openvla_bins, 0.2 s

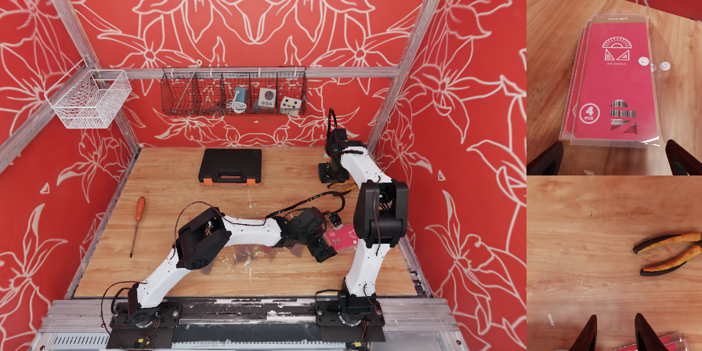R 245 18 947, 0 38 92, 100 -1 0, 36. L 222 233 879, 71 31 63, 33 65 -69, 93. Camera 848, 0 -67 -74

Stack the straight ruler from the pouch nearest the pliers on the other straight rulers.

128 128 128 128 128 128 98 91 102 111 128 126 127 255
